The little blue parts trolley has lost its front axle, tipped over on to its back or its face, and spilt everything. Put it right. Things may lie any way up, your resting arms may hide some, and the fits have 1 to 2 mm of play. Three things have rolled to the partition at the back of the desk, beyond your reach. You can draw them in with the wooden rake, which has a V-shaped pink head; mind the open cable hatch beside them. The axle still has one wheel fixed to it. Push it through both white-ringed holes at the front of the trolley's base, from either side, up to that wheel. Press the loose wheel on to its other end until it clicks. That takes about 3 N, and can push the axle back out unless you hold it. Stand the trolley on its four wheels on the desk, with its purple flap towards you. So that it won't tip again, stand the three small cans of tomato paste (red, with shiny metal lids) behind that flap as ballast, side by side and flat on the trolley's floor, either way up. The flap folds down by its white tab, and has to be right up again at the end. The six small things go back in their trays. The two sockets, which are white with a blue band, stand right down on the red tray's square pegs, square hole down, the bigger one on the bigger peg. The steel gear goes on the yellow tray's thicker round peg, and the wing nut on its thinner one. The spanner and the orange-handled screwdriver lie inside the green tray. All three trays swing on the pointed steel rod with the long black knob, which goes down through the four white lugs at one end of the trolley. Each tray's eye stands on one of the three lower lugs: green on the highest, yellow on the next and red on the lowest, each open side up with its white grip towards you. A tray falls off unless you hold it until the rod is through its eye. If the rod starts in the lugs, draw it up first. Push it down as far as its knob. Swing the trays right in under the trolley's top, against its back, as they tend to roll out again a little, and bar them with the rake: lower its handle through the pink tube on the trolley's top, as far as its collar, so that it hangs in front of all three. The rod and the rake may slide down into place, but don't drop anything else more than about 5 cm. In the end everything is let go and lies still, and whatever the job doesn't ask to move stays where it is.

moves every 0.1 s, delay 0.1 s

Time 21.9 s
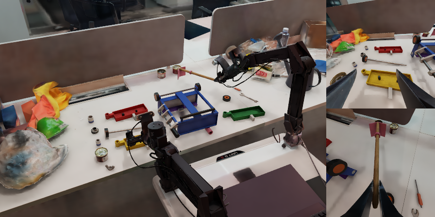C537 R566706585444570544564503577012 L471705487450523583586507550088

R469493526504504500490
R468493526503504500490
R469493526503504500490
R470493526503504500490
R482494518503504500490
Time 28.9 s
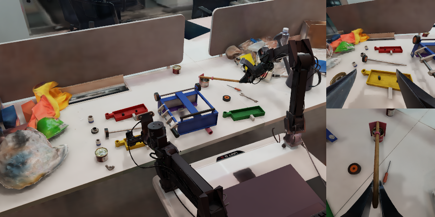C537 R607715596440575527539499592012 L471705487450523583586507550088

R526501489497494501490
R528501488497492501490
R522502488496493502490
R521503488496494502490
R519502489496494503490
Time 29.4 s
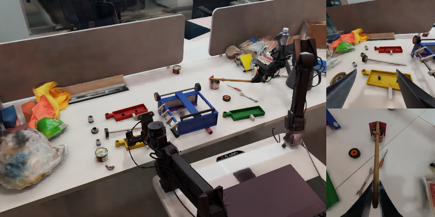C537 R621714594440576523533497594012 L471705487450523583586507550088

R517502489496494503490
R511502490496496503490
R507502491496496503490
R507502492496497503490
R507502492496497503490
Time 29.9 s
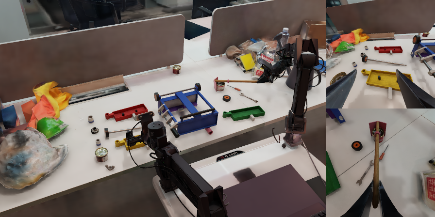C537 R628714593439577519528498596012 L471705487450523583586507550088

R503502492496498503490
R501503493496498503490
R502503493496498503490
R505502492496498503490
R506502492496498503490
